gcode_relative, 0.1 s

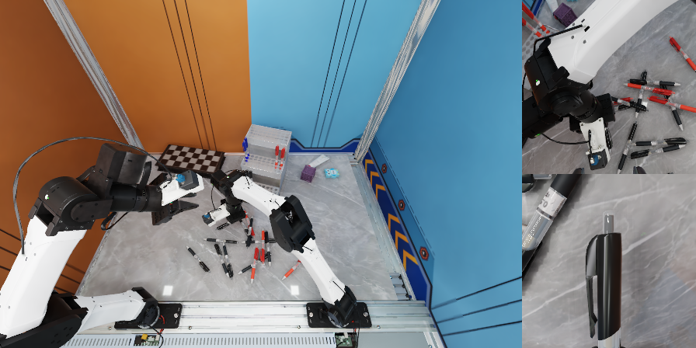R 327 60 53, -5 14 -99, 89 46 2, 10. L 189 114 404, 39 -63 -68, -92 -25 -29, 28. Camera -126 -55 878, 65 0 -76, 0 -100 0

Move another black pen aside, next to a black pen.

T1 G91 G1 X0.2 Y12.4 Z-0.3 A1.1 B0.9 C-8.4 S0.0
T2 G91 G1 X0.0 Y0.0 Z0.0 A0.0 B0.0 C0.0 S28.2
